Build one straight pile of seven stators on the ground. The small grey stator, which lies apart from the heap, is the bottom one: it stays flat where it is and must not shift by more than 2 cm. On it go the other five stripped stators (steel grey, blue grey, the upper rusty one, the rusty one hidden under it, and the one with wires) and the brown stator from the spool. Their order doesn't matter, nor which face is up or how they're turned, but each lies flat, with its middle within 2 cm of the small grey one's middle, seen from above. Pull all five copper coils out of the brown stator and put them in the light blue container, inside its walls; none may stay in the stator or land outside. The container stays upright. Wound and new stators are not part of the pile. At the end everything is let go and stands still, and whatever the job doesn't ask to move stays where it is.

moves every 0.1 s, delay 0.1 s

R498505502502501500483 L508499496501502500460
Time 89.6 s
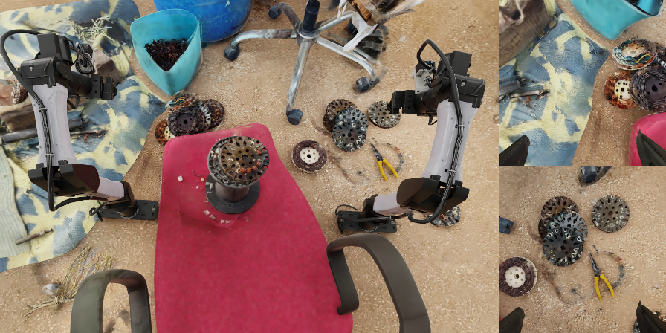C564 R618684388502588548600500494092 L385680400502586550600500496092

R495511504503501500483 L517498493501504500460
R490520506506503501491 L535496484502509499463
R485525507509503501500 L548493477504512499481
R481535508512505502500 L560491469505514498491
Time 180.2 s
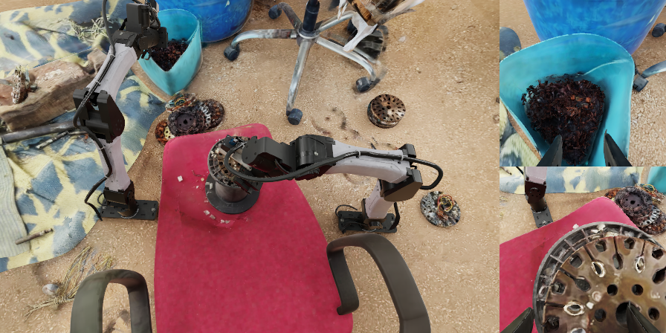C564 R490682336438572532543496590075 L420691476512558581599498487034

R500503499 L500490495
R500502499 L500490495
R500502499 L500490495
R500502499 L500490496
L500491497
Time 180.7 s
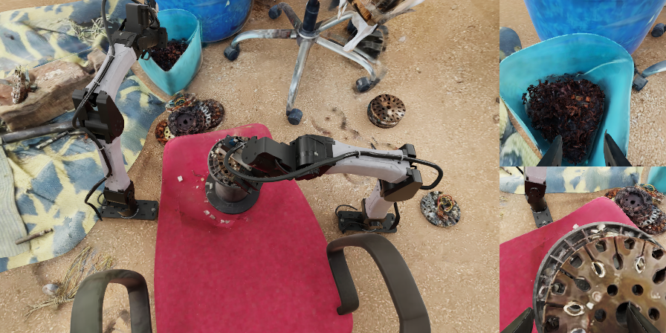C564 R490682336438572532543496590075 L420691475512557581599498487034

L500495498
hold
L501503500
L501503500
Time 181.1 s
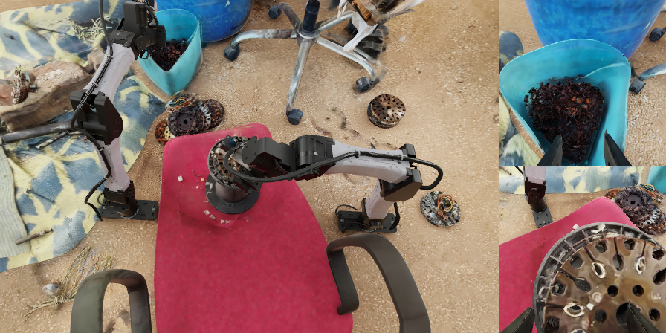C564 R490682336438572532543496590075 L420688474512556582599498487034

L501502501
hold
hold
R501501500500500499460
R501501500500500499460
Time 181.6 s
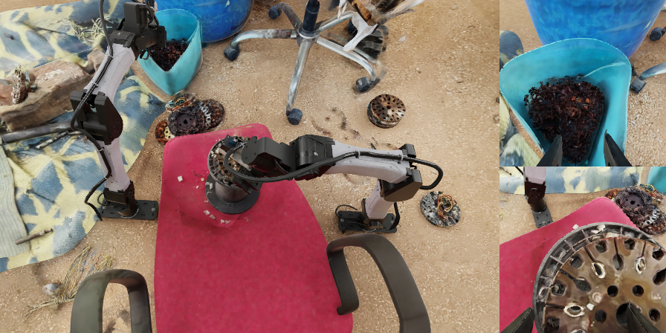C564 R490682336438571533543496590068 L420689474512556582599498487034

R501501498498499499460
R501500498498499499460
R500497498498499499460
R499495497
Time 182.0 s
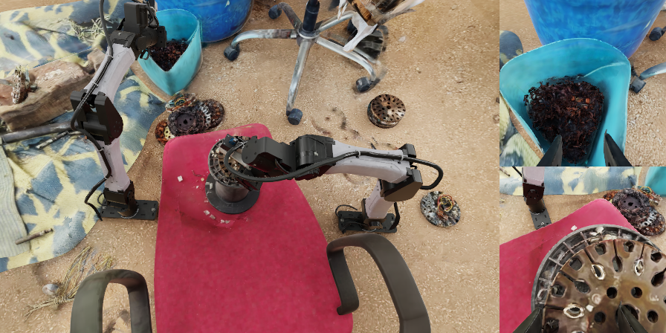C564 R490682336438571534543495590061 L420689474512556582599498487034

R498492497
R498490497
R497487497499499503490
R497484498499500504490
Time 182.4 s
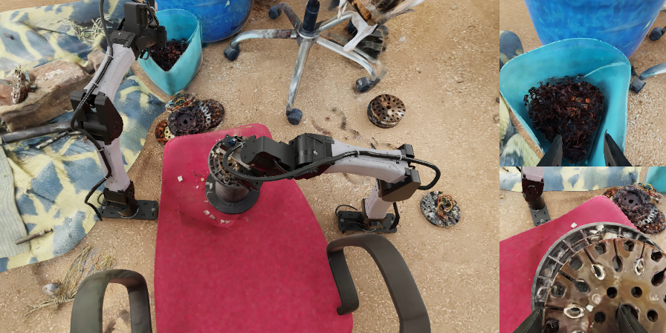C564 R490682336440573533543495590061 L420689474512556582599498487034

R498480498499500504490
R498477499499500505490
R498470499500500506490
R498463499500500508490
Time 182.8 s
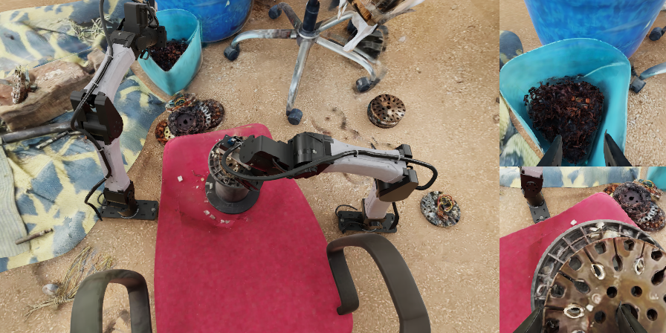C564 R491682336442575532543494590061 L420689474512556582599498487034

R498457500501500509490
R497452501501500512490
R497453503503500513490
R497455503503500514490
